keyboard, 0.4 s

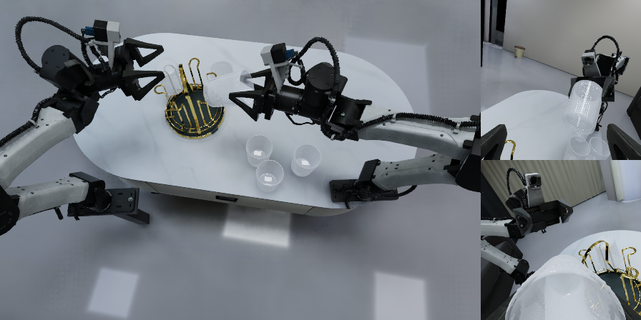R -9 541 376, -95 4 31, 30 40 87, 76. L -191 509 423, 97 -11 21, 18 -25 -95, 93. Camera 854, -1 94 35, 100 2 0

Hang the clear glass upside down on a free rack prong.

R> a8 r14 s3 i1 j4 x7 L> d5 r15 s14 k1 l4
